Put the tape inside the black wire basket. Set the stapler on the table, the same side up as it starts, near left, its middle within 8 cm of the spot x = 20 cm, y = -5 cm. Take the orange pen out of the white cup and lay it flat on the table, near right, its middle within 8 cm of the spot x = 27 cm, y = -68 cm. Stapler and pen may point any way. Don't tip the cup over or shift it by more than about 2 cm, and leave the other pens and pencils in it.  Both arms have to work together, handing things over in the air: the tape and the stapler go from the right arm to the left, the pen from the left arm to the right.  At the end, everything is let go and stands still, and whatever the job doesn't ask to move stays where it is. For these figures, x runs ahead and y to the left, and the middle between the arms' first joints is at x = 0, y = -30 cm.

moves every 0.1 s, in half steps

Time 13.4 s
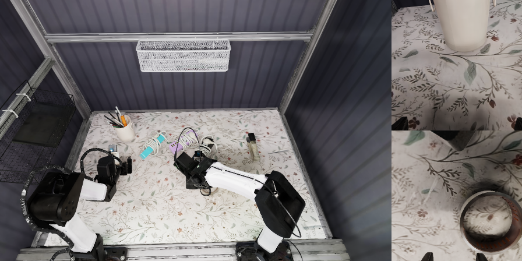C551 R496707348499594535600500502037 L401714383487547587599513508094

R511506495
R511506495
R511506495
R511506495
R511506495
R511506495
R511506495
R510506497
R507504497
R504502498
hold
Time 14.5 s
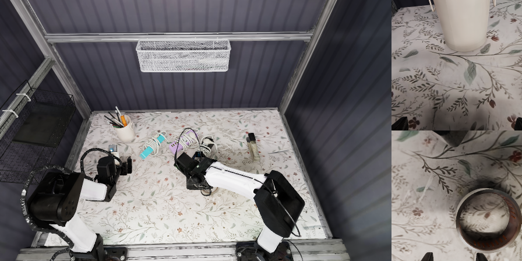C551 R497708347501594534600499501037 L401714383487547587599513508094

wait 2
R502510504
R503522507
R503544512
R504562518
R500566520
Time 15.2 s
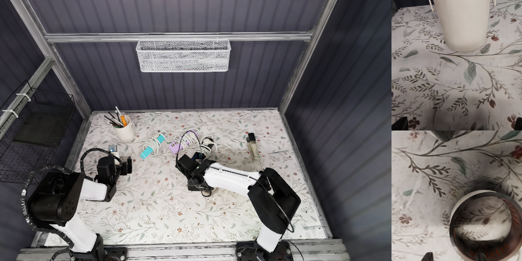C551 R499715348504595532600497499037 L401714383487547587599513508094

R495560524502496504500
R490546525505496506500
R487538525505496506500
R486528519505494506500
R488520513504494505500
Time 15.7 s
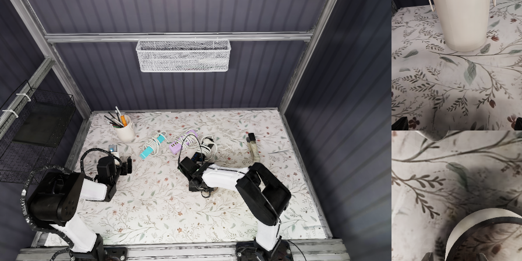C551 R499724351503595533600497498037 L401714383487547587599513508094

R491510509502494504464
R494506505502496504464
R495504504500496503486
R495504504502496501494
R495504504502496501494
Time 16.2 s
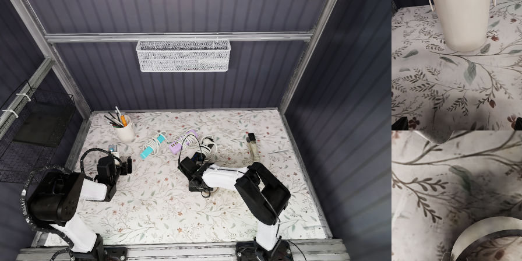C551 R499724352502594533600498499007 L401714383487547587599513508094

R495504504502496501494
R496482499 L511494495499502492500
R495458496 L520486492497504483500
R489426495500496510494 L543468482496506465492
R482392497500496520494 L560450474496510448492
R467370508501494540494 L578444467492512435490
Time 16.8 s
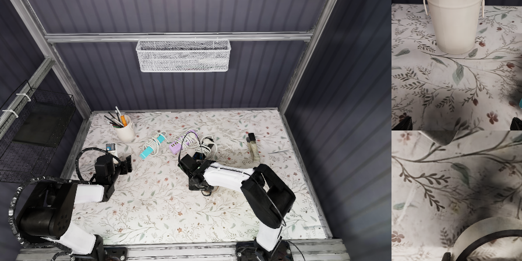C551 R498717351498595532600502500007 L405708380496548588600497506085

R459370515500492552494 L587452462487516426494
R456382517496490561494 L589460458481516424491
R449390515492486566494 L591460459480518422494
R439388516492482573494 L593450463482518423491
R430378519496482578494 L593440466484518422494
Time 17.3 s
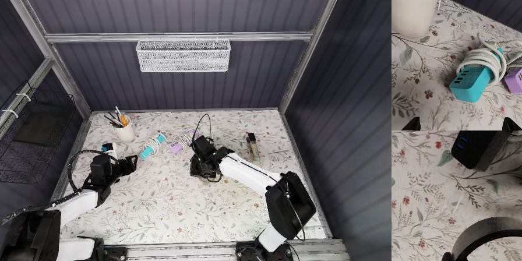C551 R493700356466590527593536498007 L421700373526549583589454500071

R425368522499480583494 L595432467487516422491
R421360524501480587494 L595426467488516420494
R420354526503482588494 L592422468490516421491
R422348526503484588494 L591422467490516421494
R422340526505484590494 L588420467490516421491
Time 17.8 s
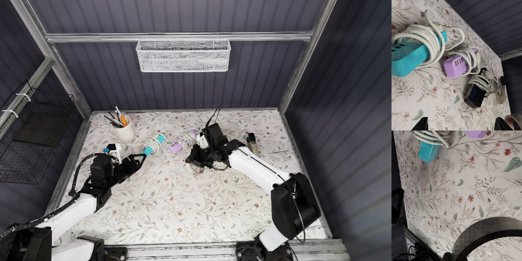C551 R483684361429567520568573497007 L437689366553537576558419499057

R427336526505484592494 L587420464491516420493
R430336526505484592494 L585420465491516420491
R432340525506484591494 L583414464494514419494
R448360531503486588494 L578414474498512427493
R466376537501488584494 L573420488500510436500
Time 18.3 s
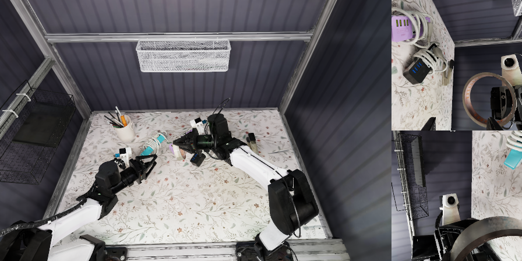C551 R472663369405525517524597495007 L455678359572515568518402503044

R485402528502490563494 L555440510501504454500
R495416511508490543494 L541452522502498470500
R497428493515490528494 L520454524508494481500
R498444486517492517494 L509450521512494487500
R499462487513494512494 L501452516513496489500
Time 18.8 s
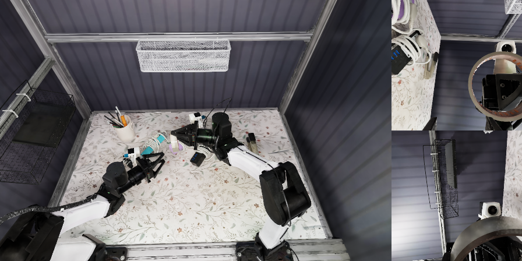C551 R471655373401505516504600493007 L461676360575508566504400507043

R500472490511496508494 L501462513511496491500
R500476490511496505494 L502466511510496493500
R500478490511496505494 L502466511512496494500
R500478490511496505494 L502470511511496495500
R500478490511496505494 L502470511511498495500
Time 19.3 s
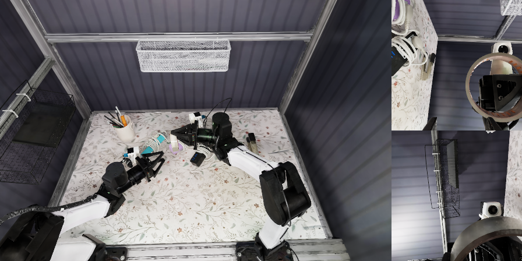C551 R471654373401504516503600494007 L461675361574506567503400506043

R500478490511496505494 L502472511508498496500
R500478490511496505494 L503472510508498496500
R500480490509496504494 L503472510508498496500
R500484493508496503494 L503472510508498496500
R500488493 L503472510508498496500
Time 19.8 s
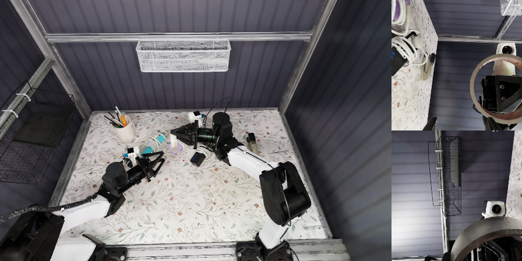C551 R470653372401502514502600497007 L461675361574506567503400506043

R501490496 L503472510508498496500
R501490496 L501476508508498496500
R502490497 L501484506507498497500
R501490498 L500492503
R501492498 L500494503
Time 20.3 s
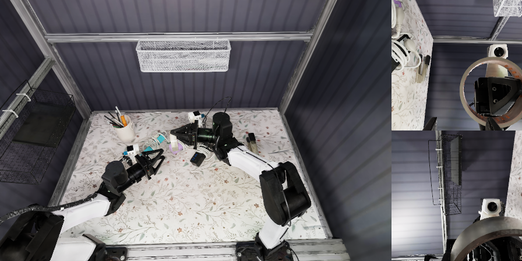C551 R470653372401502513502600497007 L461672362574503568501400503043

R501490498 L502496501
R501490498 L502496501
R501492498 L502496501
R501492498 L502496501
R501490498 L502496501
R501492498 L500496500
R501492498
R501492498
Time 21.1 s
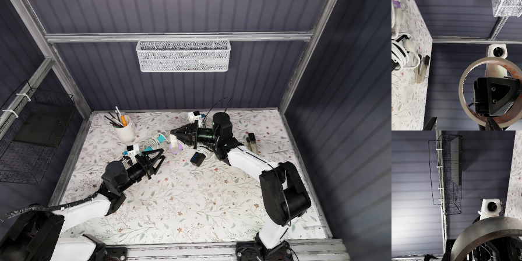C551 R470653372401502513502600497007 L461672362574502568501400502043

R501492498
R501492498 L509498509
R501492498 L517496517
R501492498 L529494528
R501492498 L532496531
R501492498 L522498524
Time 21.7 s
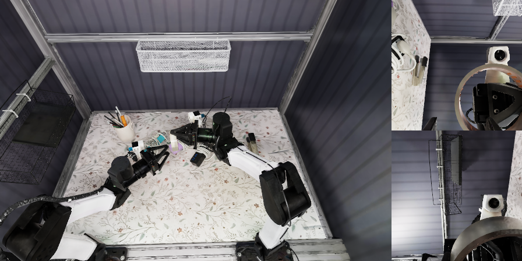C551 R470653372401502513502600497007 L466671366574502567501400502043

R501492498 L518500520
R501492498 L516500519
R501492498 L519500518
R501492498 L512500514
R501494498 L509502511
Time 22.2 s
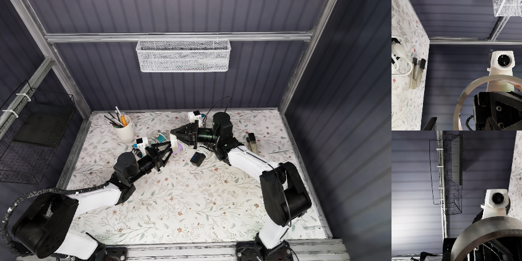C551 R470652372401502513501600498007 L469671370574502567501400502043

L509502511
L513504512
L511504508
L507504507
L505504506
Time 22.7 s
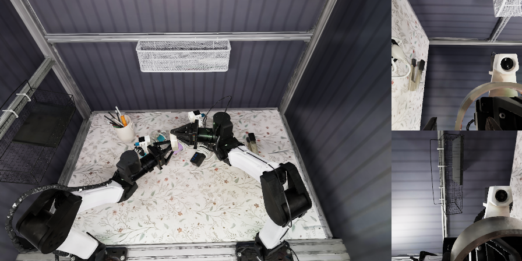C551 R471652372401501513501600498007 L471670372574502568501400501043

L505504506
L505506504
L502506501
L500504500
L500504500
L500504500
L500504500
L500504500
L500504500
L500504500
L500504500
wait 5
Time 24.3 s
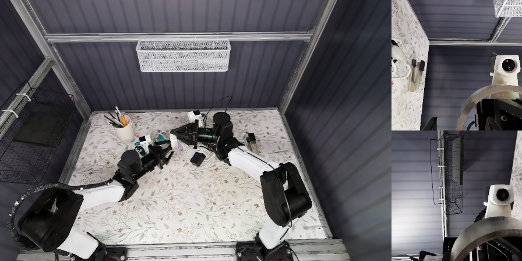C551 R471652372401501513501600498007 L472671372574502568501400502043

L500502500500500500460
L500502500500500500460
L500502500500500500481
L500500500500500500494
L500502500500500500494
L500502500500500500494
R500500500500500500524
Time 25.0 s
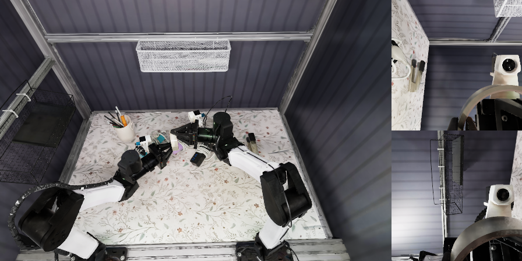C551 R471652372401501514501600498010 L472671372574502568501400501007

R500500500500500500524
R500500500500500500517
hold
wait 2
R531504498500502497500 L476498485499500502494
R562508496502502494500 L452496471
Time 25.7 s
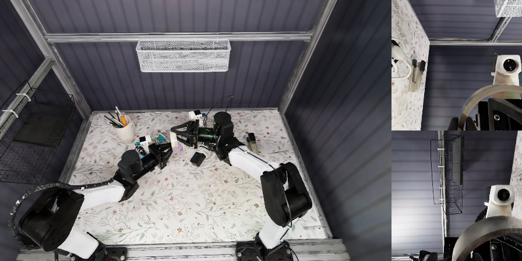C551 R473652372401501514501600499029 L471671372573502568501400502007

R600530501506506475505 L416484456498500516494
R618550504509508457505 L392470452499500526494
R623574504510508441507 L380454455496504546494
R623590504510506431500 L378466454489506563494
R625604501509504425506 L378478457479508576494
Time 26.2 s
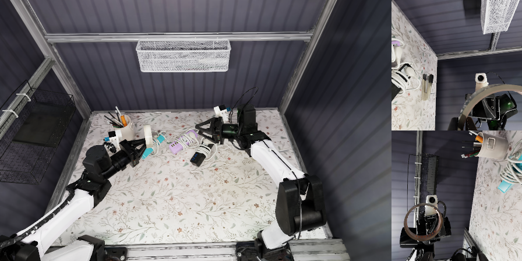C551 R498656378407524527528595511039 L446655368566510575521402495007

R630614495507506421500 L379486452473510582494
R632622494504508419506 L379500445468510583494
R634624495501508420505 L379508435465510583494
R636622499504508419507 L379508432464510580494
R640616504506510420500 L380506431467512577494
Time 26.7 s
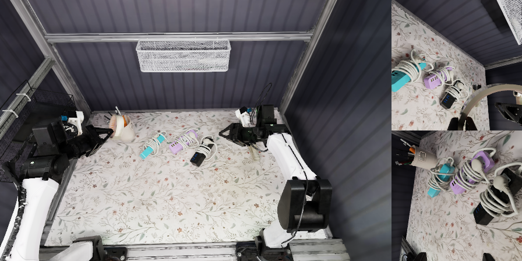C551 R524671381430559541569571516049 L416641365546545577566425504007

R640610507506510420506 L380504431468512575494
R642610508506512420500 L379498432471510575494
R643612507504512422506 L379492435473510575494
R646610509507514421505 L377488438475508576494
R642598516511512424506 L374486442476506574494
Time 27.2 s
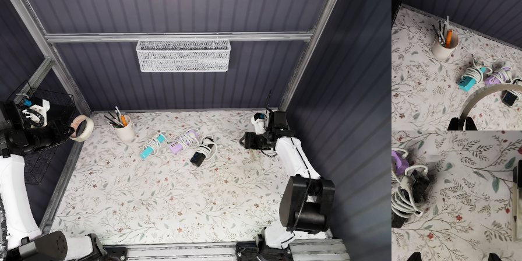C551 R551688384467579552594530514059 L388633360516567573593466510007

R637590522513512428500 L374486446476506574494
R601582524510510445500 L371482449476504574494
R570580523506508460500 L371480454479504574494
R537564514501504478500 L373478458480502572494
R520546507497502488500 L373476460481502570494
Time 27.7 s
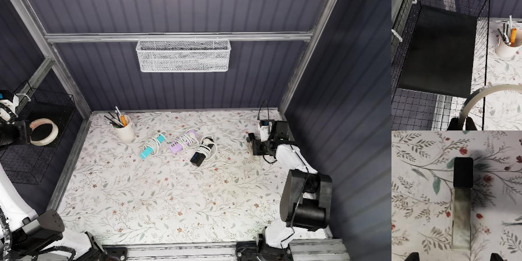C551 R566700388492581559599502511061 L360626354481572567598514513007

R510528503497502493500 L405496471484504553494
R508524499495504496500 L434514479490504537494
R505528494493504500500 L468518489493504520494
R503532490490504500500 L489508492497504510494
R502532487489502502500 L497488493504502508494
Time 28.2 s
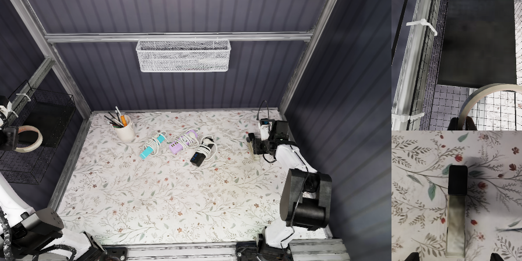C551 R567699390494579561599499511061 L348629352468571563594533509007

R501532486489502502500 L503488492
R501534486489502502500 L505492489
R501534486489502502500 L507494487
R501534486489504502500 L507496487
R501534486489504502500 L507498487
R501532486489504502500 L507498487
R501532486489504502500 L507498487
R501532486489504502500 L507498487
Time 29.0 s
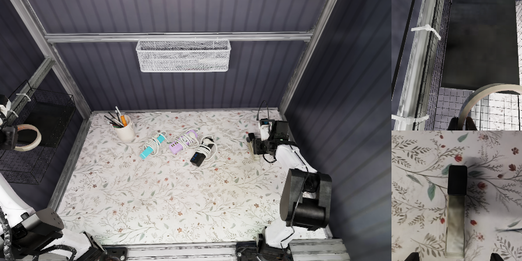C551 R568699390494579562599498511061 L348628353467570564593535509007

R501532486489504502500 L507498487
R501532486489504502500 L508498489
R501532486489504502500 L507500493
R499530487489502502500 L505502496
R500522490492502501500 L504504498
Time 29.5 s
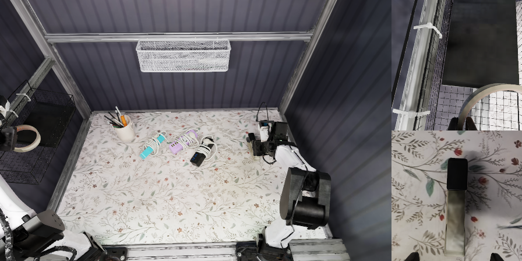C551 R568702389495580559599499511061 L348627351467569564593535510007

R499512492493502503500 L504504498
R499508494 L504504498
R499506494 L504504498
R499506494 L504502498
R499506494 L504502498
R499506494 L504502498
R499506494 L504502498
R499506494 L504502498
R500502497 L504502498
